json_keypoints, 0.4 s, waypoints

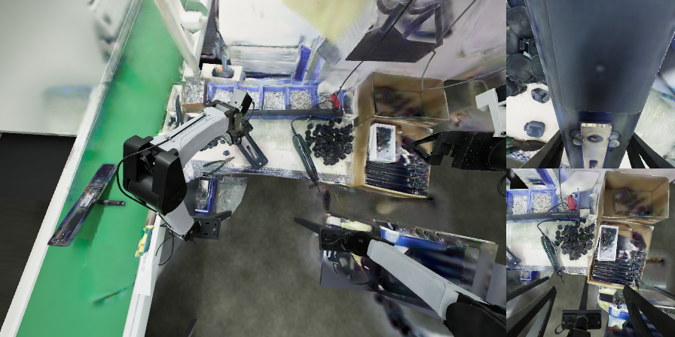R 280 -352 321, 49 1 -87, 1 -100 0, 95. L 413 161 55, 24 2 -97, 63 -77 14, 76. Camera 122 55 642, 23 5 -97, 8 -100 -3
{"right": {"points": [222.2, -352.4, 425.7, 279.7, -294.4, 320.8, 281.3, -409.0, 320.9]}, "left": {"points": [384.0, 159.0, 171.0, 443.4, 124.0, 61.6, 383.2, 197.9, 47.7]}}

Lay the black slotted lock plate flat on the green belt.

{"right": {"points": [222.2, -352.3, 425.8, 279.7, -294.3, 320.9, 281.3, -408.9, 320.9]}, "left": {"points": [381.5, 158.0, 205.7, 435.5, 135.7, 97.3, 401.6, 177.7, 85.8]}}
